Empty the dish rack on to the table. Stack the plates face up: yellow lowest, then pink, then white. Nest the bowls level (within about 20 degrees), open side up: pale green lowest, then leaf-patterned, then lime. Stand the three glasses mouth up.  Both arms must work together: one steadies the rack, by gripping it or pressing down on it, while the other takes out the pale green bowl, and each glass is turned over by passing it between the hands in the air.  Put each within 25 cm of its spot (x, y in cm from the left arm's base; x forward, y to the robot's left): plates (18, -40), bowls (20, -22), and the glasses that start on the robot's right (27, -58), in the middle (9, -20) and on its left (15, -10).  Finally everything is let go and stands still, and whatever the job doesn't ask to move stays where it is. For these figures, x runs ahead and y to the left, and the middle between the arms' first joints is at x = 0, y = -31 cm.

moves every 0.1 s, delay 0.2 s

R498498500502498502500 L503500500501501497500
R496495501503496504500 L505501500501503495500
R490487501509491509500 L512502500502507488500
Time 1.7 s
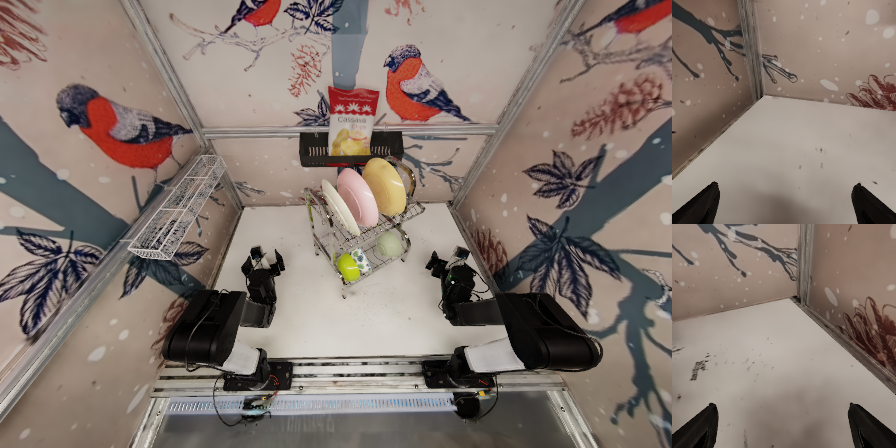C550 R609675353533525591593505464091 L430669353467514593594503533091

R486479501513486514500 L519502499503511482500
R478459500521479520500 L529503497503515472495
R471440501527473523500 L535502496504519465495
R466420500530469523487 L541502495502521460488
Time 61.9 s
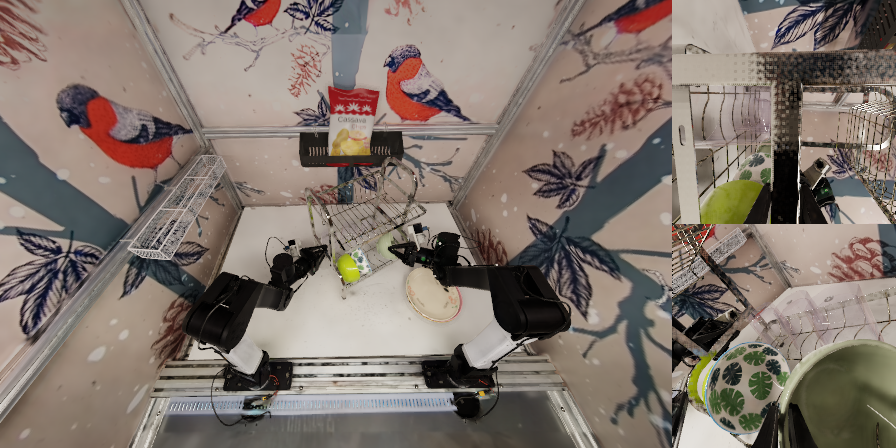C550 R551665356410517541543557570006 L491663355569510572508400506019

R496499500
R496495499501498503495
R496491499500498505495
R496486498498498507495
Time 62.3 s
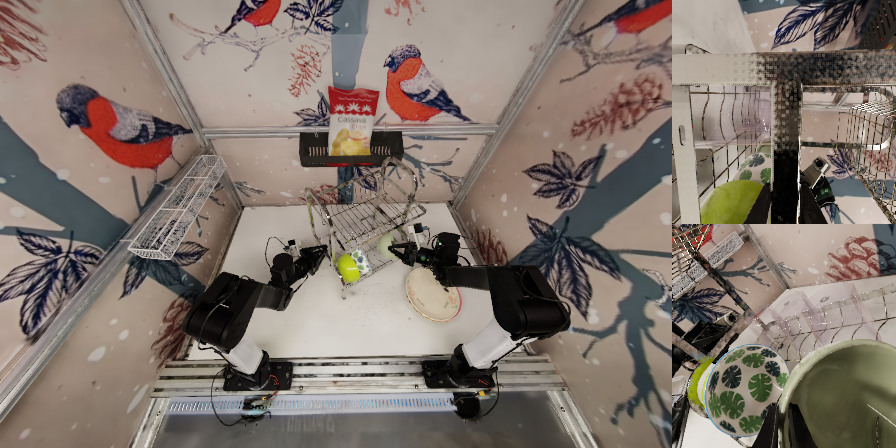C550 R551665357411516542543559568006 L491663355569510572508400506019

R496482498498498508495
R495480496499497507495
R493478494501497506495
R492477493503497505495
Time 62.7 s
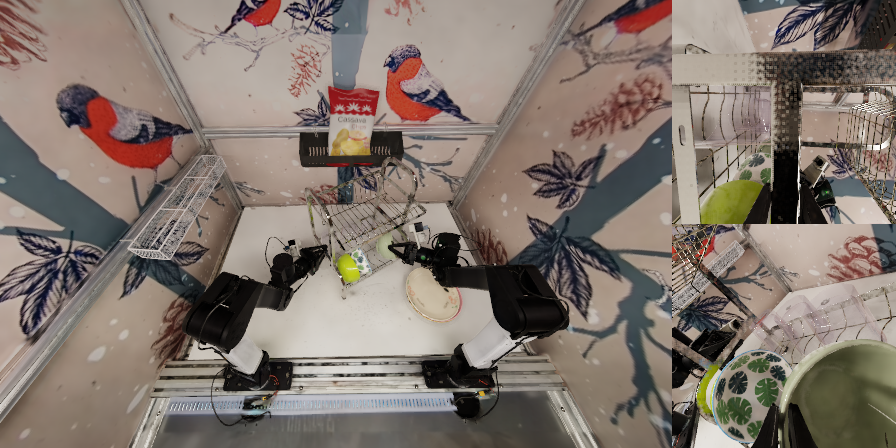C550 R551663357410513542540565564006 L491663355569510572508400506019

R491475492504497504495
R492477493505497503495
R495480494505497502495
R499483497506498501495
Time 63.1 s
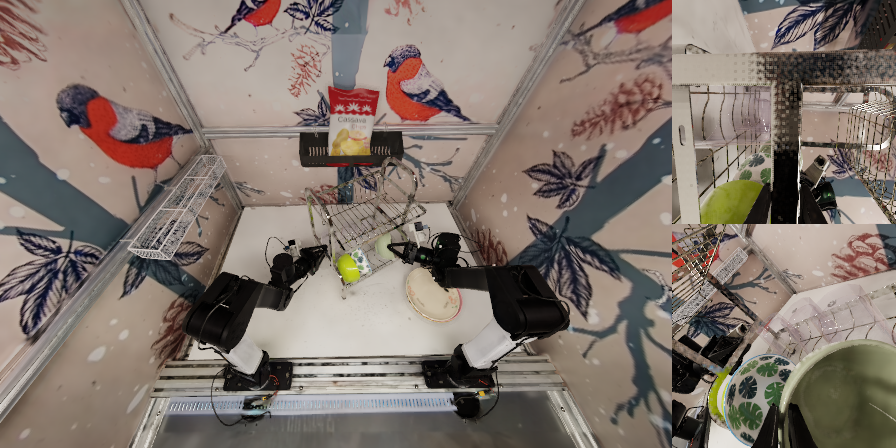C550 R548661356409511541536569563006 L491663355569510572508400506019

R500483498506499501495
R499483498506499501495
R500483498506499501495
R500485498507499500495
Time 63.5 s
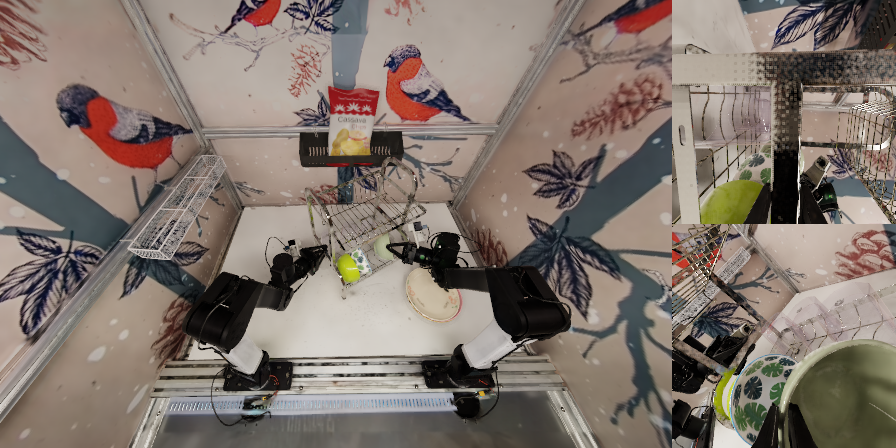C550 R548660355409511540536569563006 L491663355569510572508400506019

R500489499506499500495
R500494500504499500495
R500498501
hold
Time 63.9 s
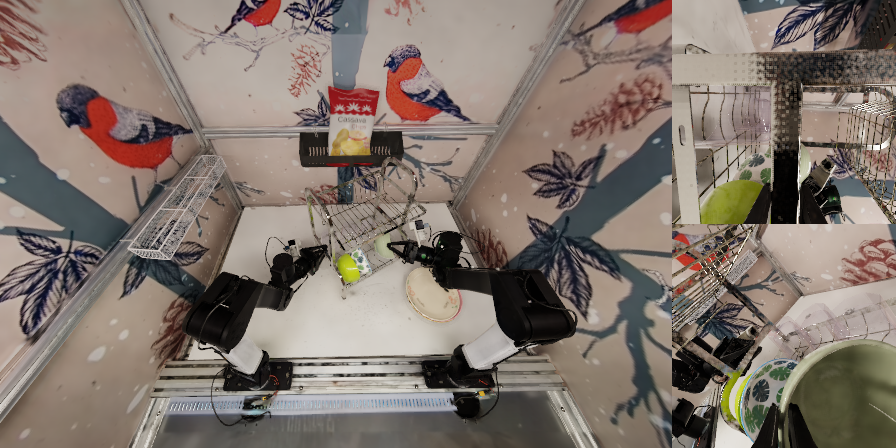C550 R548657354408508539534567566006 L491663355569510572508400506019

R501500502
R501500502
R501500502
hold
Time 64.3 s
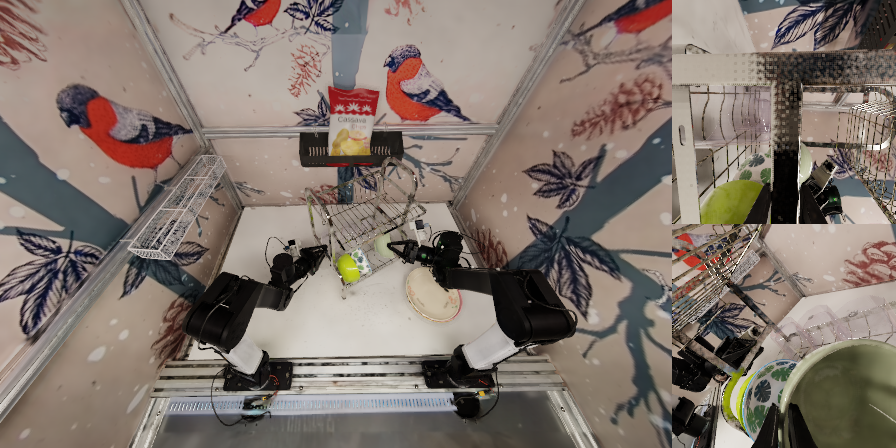C550 R548656354408508539534566567006 L491663355569510572508400506019

hold
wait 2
R500496499500500499495
R500491496501500498495
R501482489502501497495
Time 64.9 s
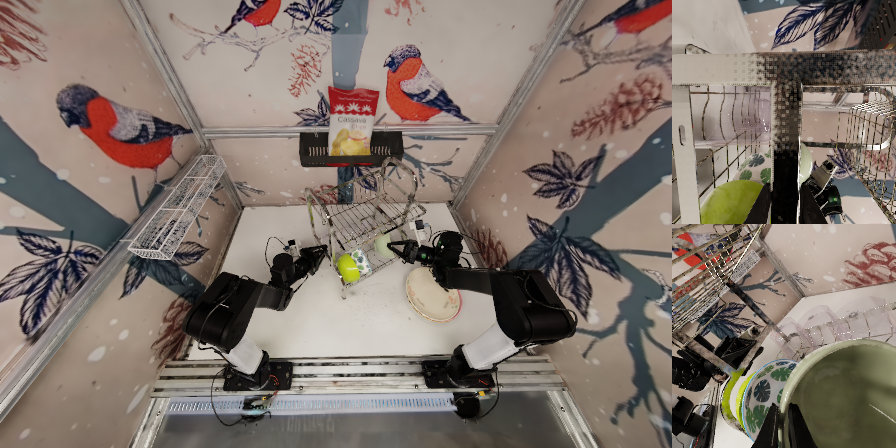C550 R548656354408508539534566567006 L491663355569510572508400506019

R503474483503501495495
R509473474504501493495
R514480469502501491495
R522493457498501492495
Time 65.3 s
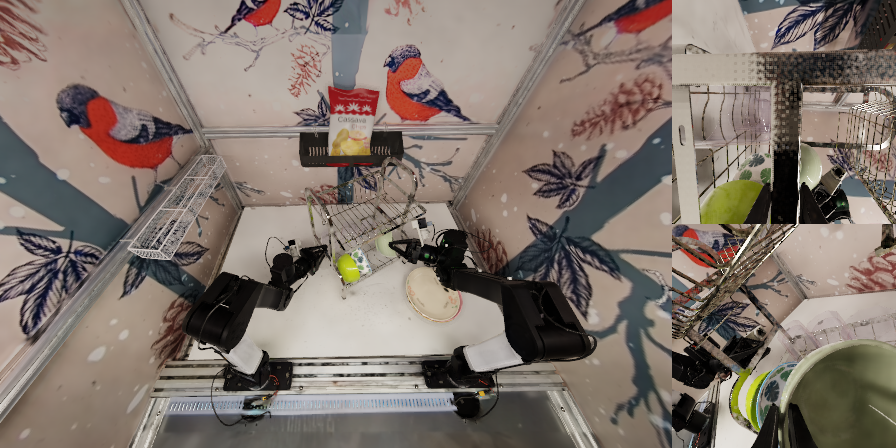C550 R548647350408508539536559572006 L491663355569510572508400506019

R530504447495501494495
R520511440496499493495
R505515437498496492495
R480519435503490485495
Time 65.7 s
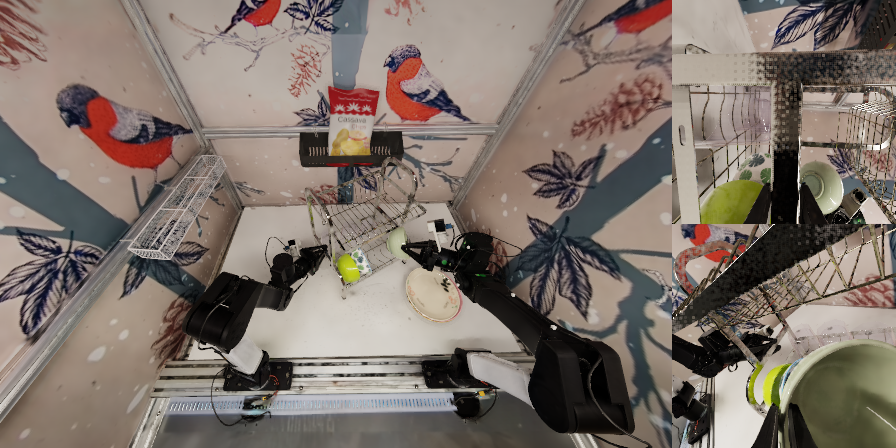C550 R557639334411512544545548576006 L491663355569510572508400506019

R464524431507485479495
R456535431507480475495
R460544436506479473495
R468552443504478471495
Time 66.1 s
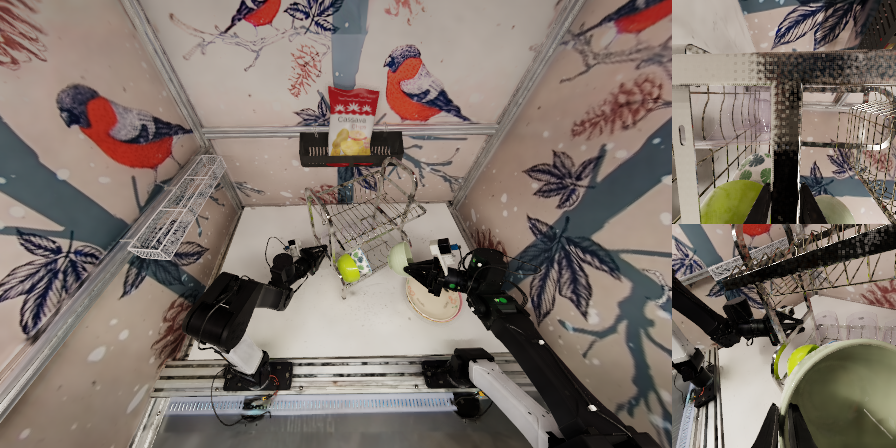C550 R546638314407520531536529589006 L491663355569510572508400506019

R473554446504476469495
R478551449505474468495
R480547452507472467495
R483543461511472467495
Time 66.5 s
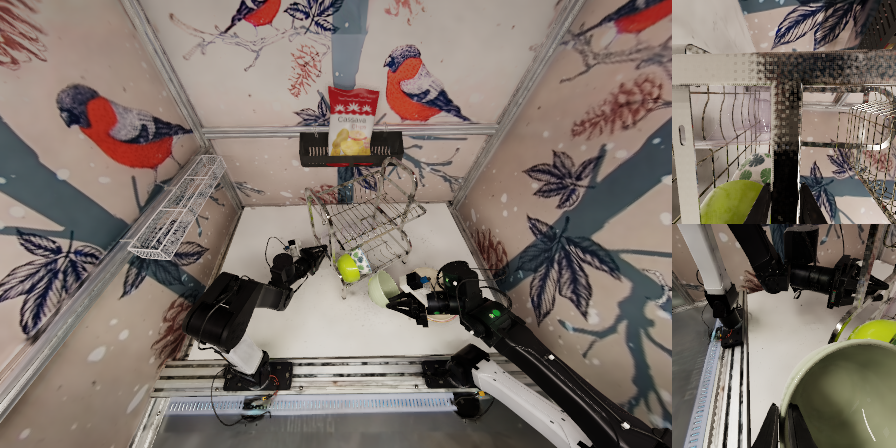C550 R534651293410543503511516598006 L491663355569510572508400506019

R485542468515472467495
R487540481519475468495
R488539491522477469495
R490542502523481473495
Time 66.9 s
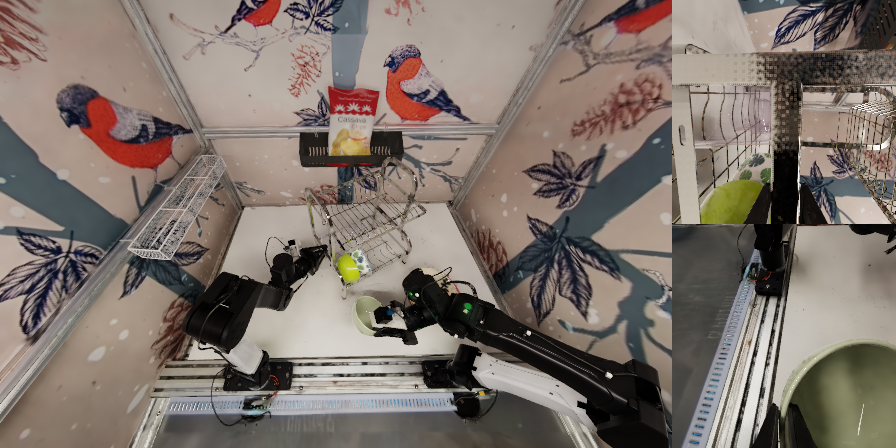C550 R525662280430569481479505598006 L491663355569510572508400506019

R492545508523484476495
R500540510517491483495
R503531509512495489495
R504517508508499494495
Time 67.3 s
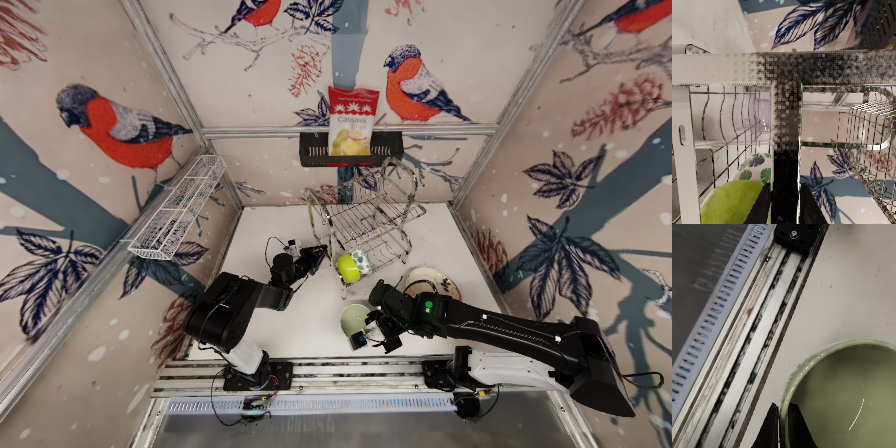C550 R520674279451586484458493591006 L491663355569510572508400506019

R505514504504500495495
R508515500502500494495
R509515499500501493495
R510515498499501493495
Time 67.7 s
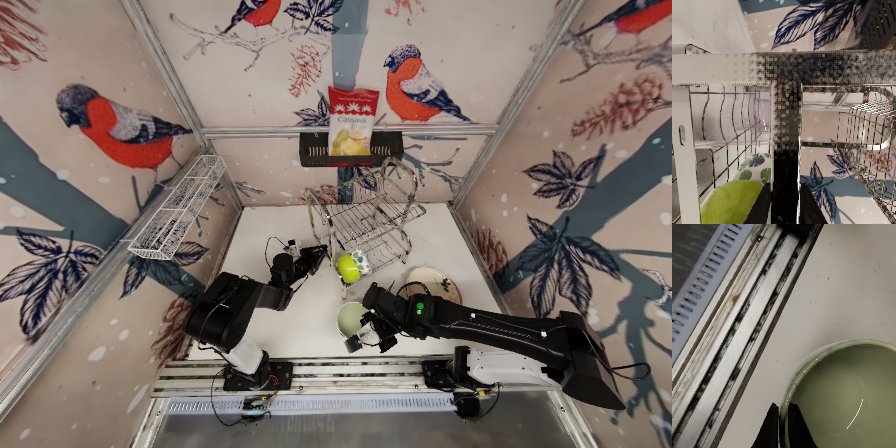C550 R519675281450586490457486589006 L491663355569510572508400506019

R511516497499501492495
R510514497499501493495
R508510497499501495495
R506505498499501497495
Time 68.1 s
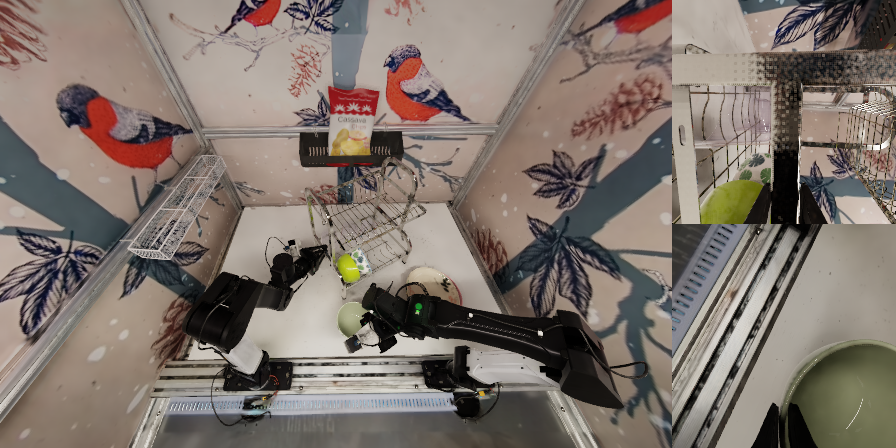C550 R520677281453588490457487589006 L491663355569510572508400506019

R504502499
R502500499
hold
hold
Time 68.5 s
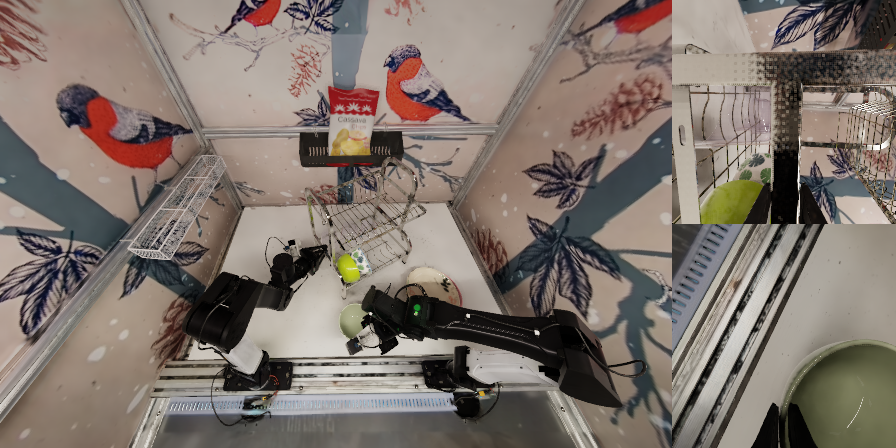C550 R521679281456589490457488589006 L491663355569510572508400506019

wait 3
R500503499
R500507498
R500511497
R498510498500499502495
